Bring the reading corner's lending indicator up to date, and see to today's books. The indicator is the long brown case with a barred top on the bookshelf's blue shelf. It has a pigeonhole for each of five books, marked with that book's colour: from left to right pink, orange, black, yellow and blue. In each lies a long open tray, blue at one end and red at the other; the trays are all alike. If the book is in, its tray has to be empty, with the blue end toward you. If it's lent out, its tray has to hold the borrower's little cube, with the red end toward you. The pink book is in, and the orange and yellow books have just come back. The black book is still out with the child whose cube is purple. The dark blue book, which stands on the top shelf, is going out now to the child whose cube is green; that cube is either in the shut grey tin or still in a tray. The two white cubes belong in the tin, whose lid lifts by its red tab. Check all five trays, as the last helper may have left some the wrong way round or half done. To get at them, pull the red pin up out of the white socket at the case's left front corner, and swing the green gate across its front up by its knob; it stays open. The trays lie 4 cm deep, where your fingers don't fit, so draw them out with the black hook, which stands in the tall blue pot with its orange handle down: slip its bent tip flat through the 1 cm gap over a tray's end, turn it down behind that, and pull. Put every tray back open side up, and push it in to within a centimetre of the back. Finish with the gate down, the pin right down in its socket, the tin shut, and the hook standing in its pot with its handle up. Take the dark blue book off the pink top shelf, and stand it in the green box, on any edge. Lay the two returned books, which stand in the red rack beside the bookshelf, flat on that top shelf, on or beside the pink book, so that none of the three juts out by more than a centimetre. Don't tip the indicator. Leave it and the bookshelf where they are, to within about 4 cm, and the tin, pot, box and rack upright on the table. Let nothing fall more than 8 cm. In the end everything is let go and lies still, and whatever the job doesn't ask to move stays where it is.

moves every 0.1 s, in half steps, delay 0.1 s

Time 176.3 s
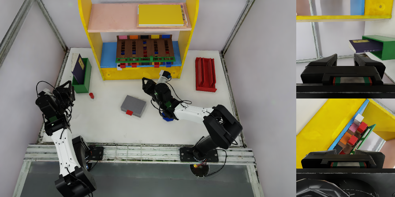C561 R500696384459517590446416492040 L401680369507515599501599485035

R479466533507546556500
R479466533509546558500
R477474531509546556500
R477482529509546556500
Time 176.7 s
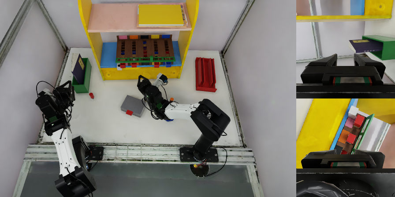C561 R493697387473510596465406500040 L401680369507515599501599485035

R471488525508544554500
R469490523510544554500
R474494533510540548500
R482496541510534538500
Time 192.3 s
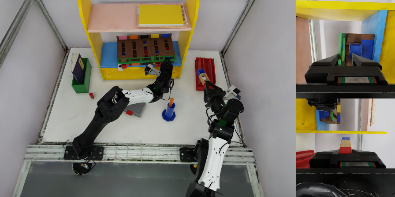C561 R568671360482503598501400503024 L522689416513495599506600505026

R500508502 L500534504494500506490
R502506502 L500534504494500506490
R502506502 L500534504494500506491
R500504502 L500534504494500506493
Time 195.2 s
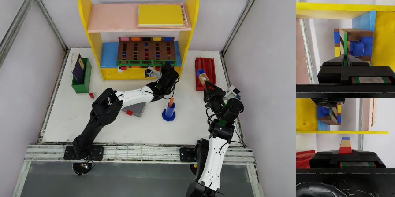C561 R568671360482504598502400504024 L522686409509515598502599485005

L492472552482500499500
L487472557486500499500
L483470555490500500500
L478470553492500500500
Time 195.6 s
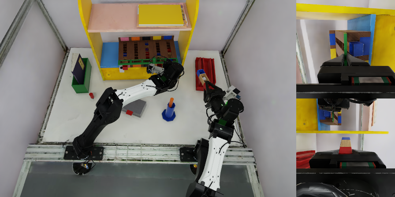C561 R568671360482504598502400504024 L525685412508526596504596474006

L474468547
L472468543498498504500
L470466541
L468466542
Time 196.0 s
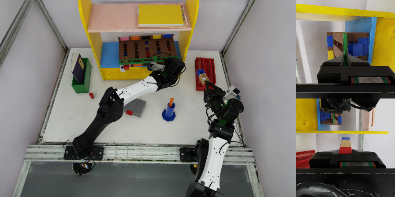C561 R568671360482504598502400504024 L526686415509530595505595469006

L466466538504498504500
L466466536504498504500
L467470530508498506500
L467476524510498506500
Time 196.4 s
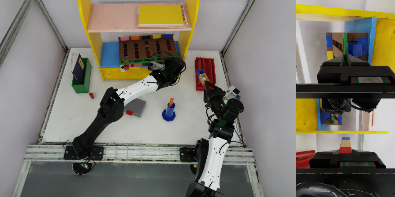C561 R568672360482504598502400504024 L526686415509532594505595468006

L467482516512498505500
L466488506512498505500
L468492501510496506500
L468496497508494506500
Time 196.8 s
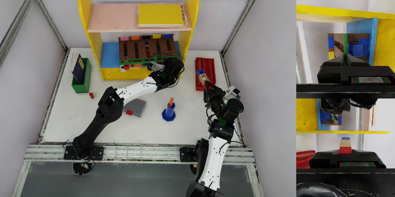C561 R568672360482504598502400504024 L526686415511527596505596472006

L470496493506494506500
L470500491504492506500
L470498491502492506516
L468498491498490506516
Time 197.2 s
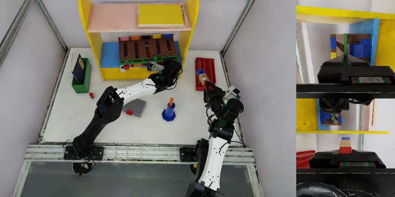C561 R568672360482504598502400504024 L526686415513523596505597476008

L470496491498490506511
L472484493500490504500
L472484493500490502500
L472484493500490502500
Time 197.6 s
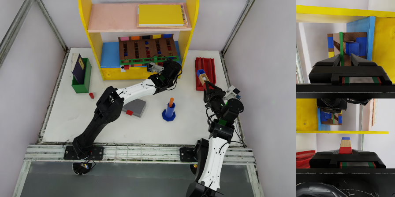C561 R568672360482504598502400504024 L525688415512524596503597475021

L470478467500490502500
L468472447500490502500
L467470443502490502500
L473466441504492500516
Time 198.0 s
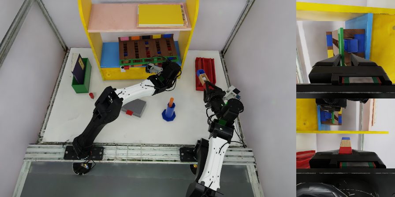C561 R568672360482504598502400504024 L523688413511526596502597474021

L477464445508492498516
L476460453510492494509
L476448463512492489500
L479448477517492487500
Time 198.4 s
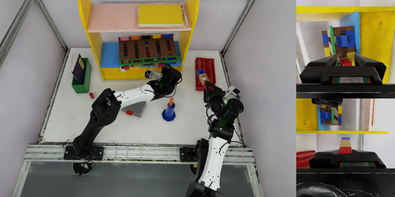C561 R568672360482504598502400504024 L522691405510528596496596472037

L481450485521492485500
L484458491523494487500
L486456491522494489500
L490452490523496487500
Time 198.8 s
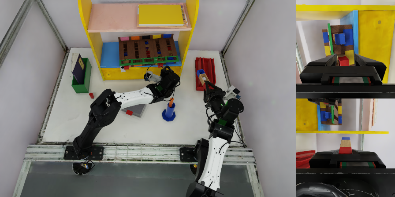C561 R568672360482504598502400504024 L521693403510524597497597477037

L490452490525496487500
L490458490522496489500
L490454492518496489500
L490452492514494489500
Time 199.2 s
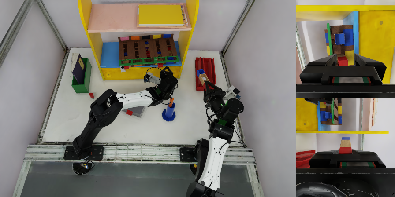C561 R568672360482504598502400504024 L521693403511517598498599483037

L488458493512494491500
L488464491510494494500
L488466491508494494500
L488470491508494494500
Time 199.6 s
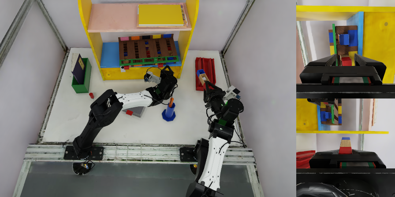C561 R568672360482504598502400504024 L522691404512514598500599486037

L488470491506494494500
L488470491506496494500
L488472491506496494500
L488472491506496494500
L488472491506496494500
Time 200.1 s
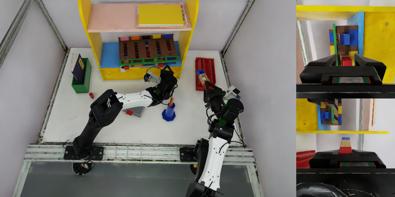C561 R568672360482504598502400504024 L522691404511514598500599486037

L488470491506496494500
L490470490506496494500
L490468490506496494500
L490464490506496494500
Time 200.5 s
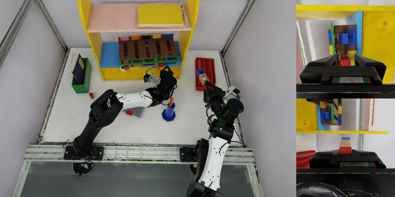C561 R568672360482504598502400504024 L521692403511514598500599486037

L490464490506496494500
L492464496504492494500
L496462506498486496500
L501460514494480498500
L503464516494478498500
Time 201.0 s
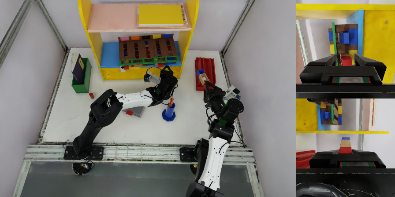C561 R568672360482504598502400504024 L521689404509514599501599486037

L496498508492482502500
L490532500492488508500
L490536496492492508500
L494522496496494504500
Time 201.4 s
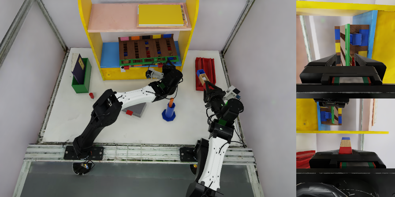C561 R568672360482504598502400504024 L522684405504516599503599484037

L494514496498494502500
L496512498500494500500
L496510498
L496510498
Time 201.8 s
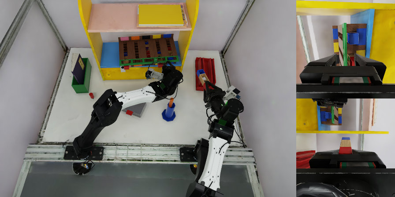C561 R568672360482504598502400504024 L522685405503517599502599483037

L496510498
L496510498
L496510498
L496510498
L498510498
L498510498
L500506498
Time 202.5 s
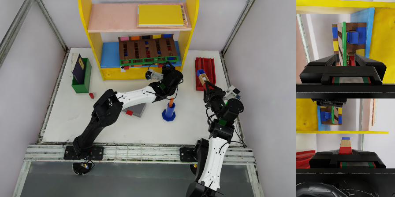C561 R568672360482504598502400504024 L522686405501516599502599483037

hold
hold
L501504522500500500512
L500504544500500502512
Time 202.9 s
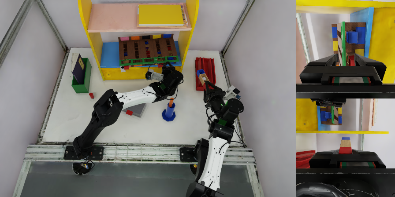C561 R568672360482504598502400504024 L522686405501516599503599484040

L502486554500500500507
L499462560
L492422542
L493398518
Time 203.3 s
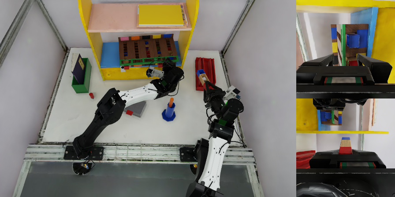C561 R568672360482504598502400504024 L522686412499516599504599484049

L494402500498506504500
L494406494498506506500
L492400494
L490384494508502494500
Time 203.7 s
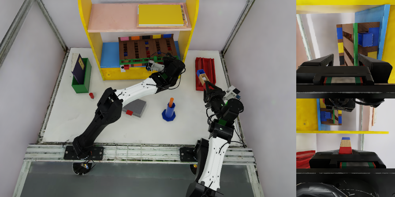C561 R568672360482504598502400504024 L522679413500521598498598479050

L488376493512502489500
L488370493515500483500
L486372495517498481500
L488372497521498477500
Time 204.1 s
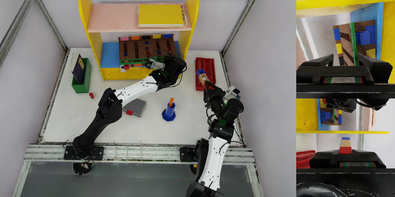C561 R568672360482504598502400504024 L522679412500527596491596474050

L486372499523496475500
L486372499523496475500
L490398500521496475500
L492424502521496475500
L494446504519496475500
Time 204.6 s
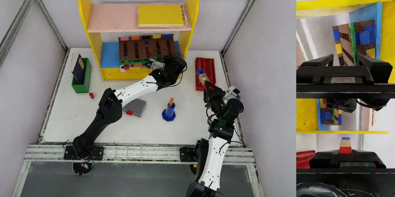C561 R568672360482504598502400504024 L522679412501527596490596473050

L496464506515496475500
L494474504511498481500
L492466502509498484500
L490474500507498488500
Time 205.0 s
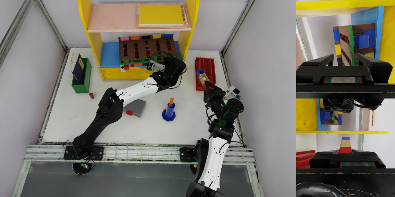C561 R568672360482504598502400504024 L523681413501524597496597476050

L492474500505498488500
L492480500506498490500
L492480502506498490500
L492480502504500492500
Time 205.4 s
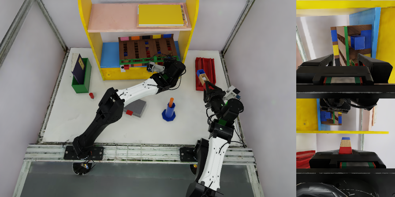C561 R568672360482504598502400504024 L523684413501523597498597477050

L492482502504500492500
L492484502504500492500
L494488502504500494500
L494482502504500492500
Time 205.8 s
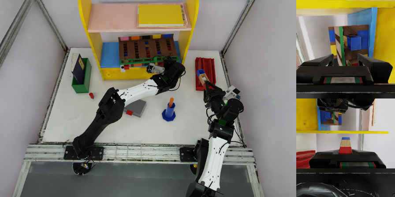C561 R568672360482504598502400504024 L523686413501523597499597477050

L494476502504500492500
L494476502504500494500
L494476502502500494492
L494476502502500494492
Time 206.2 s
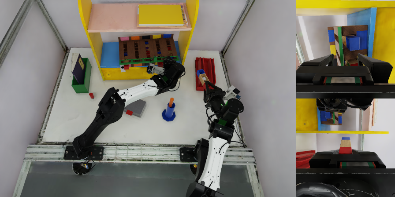C561 R568672360482504598502400504024 L523687413501523597499597477048

L494476502502500494484
L494476502502500496484
L494476502502500496484
L494478502502500496484
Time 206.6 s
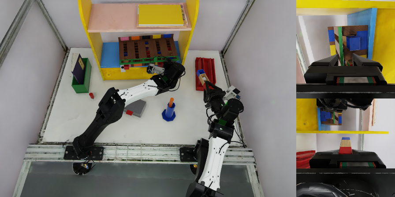C561 R568672360482504598502400504024 L523687413501523597500597477027

L494476502502500496484
L494478502502500498488
L494482500500500500491
L492482500500502500493
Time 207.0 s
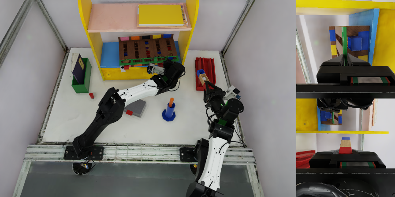C561 R568672360482504598502400504024 L523686413501522598502598478007

L494486500500502502494
L494490500498504506495
L494490500498504506495
L494490500498504506495
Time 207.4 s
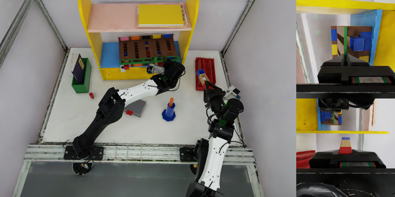C561 R568672360482504598502400504024 L523685414500521598505598479005

L494490500498504506495
L494490498498504506495
L494490498498504506495
L494490500498502506495
L494492498498504506495
L494490500498502506495
L494492498498504506495
L494490498498504506495
L494492498498502506495
L494490498498502506495
L494490498498502506495
L494490500498504506495
L494490500498502506495
L488492499498506506495
L482492497498508506495
L478494495498510506495
L474494497498510506495
L472494499498508506495
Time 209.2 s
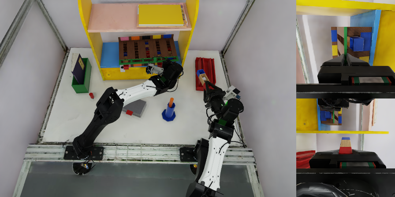C561 R568672360482504598502400504024 L523685413504521598505598479005

L470494501498506508495
L466496504498506508495
L464498506498504508495
L466498508498500508495
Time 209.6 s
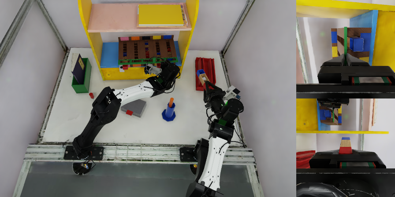C561 R568672360482504598502400504024 L522685411510521597504598479005

L468496511498498508495
L471498513498496510495
L471498513498496510495
L471498513498496510495
L471498513498496510495
L471498513498496510495
L471498513498496510495
